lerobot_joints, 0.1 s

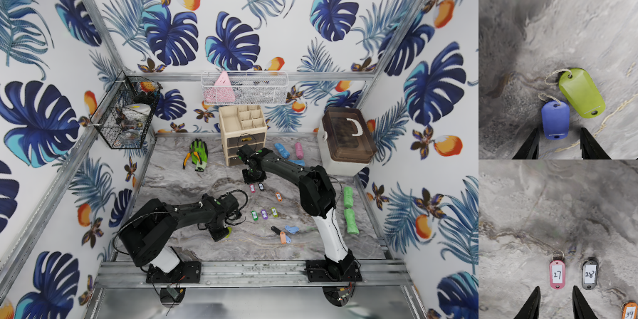R joints 40 129 108 -56 7 26, 387 -9 62, 22 4 -98, 22 -98 1, 33. L joints -46 88 40 -43 0 10, 149 151 13, -3 3 -100, -83 -55 1, 41. Camera -131 62 892, 62 -1 -79, -1 -100 0
{"right_j1.pos": 39.8, "right_j2.pos": 129.4, "right_j3.pos": 107.5, "right_j4.pos": -56.3, "right_j5.pos": 7.3, "right_j6.pos": 26.5, "right_grip.pos": 35, "left_j1.pos": -46.5, "left_j2.pos": 88.1, "left_j3.pos": 40.3, "left_j4.pos": -43.3, "left_j5.pos": 0.0, "left_j6.pos": 10.4, "left_grip.pos": 44}

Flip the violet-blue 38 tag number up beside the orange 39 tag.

{"right_j1.pos": 39.7, "right_j2.pos": 129.8, "right_j3.pos": 107.6, "right_j4.pos": -56.5, "right_j5.pos": 7.3, "right_j6.pos": 26.4, "right_grip.pos": 37, "left_j1.pos": -46.3, "left_j2.pos": 88.2, "left_j3.pos": 39.9, "left_j4.pos": -41.8, "left_j5.pos": 0.0, "left_j6.pos": 10.3, "left_grip.pos": 41}
